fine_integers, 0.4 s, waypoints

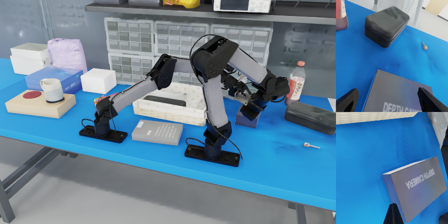R 232 -326 76, 56 29 -77, 80 -41 43, 0. L 373 -338 90, -11 -87 -47, -94 -7 34, 87. Camera -820 -332 635, 83 28 -48, 32 -95 0
23188,-32641,7610,23523,16559,10176,0,37289,-33797,9039,16955,-12859,6307,8714

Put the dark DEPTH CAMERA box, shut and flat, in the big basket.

24329,-33098,3726,23413,16435,10112,0,35991,-34190,5466,16816,-12889,6493,8842
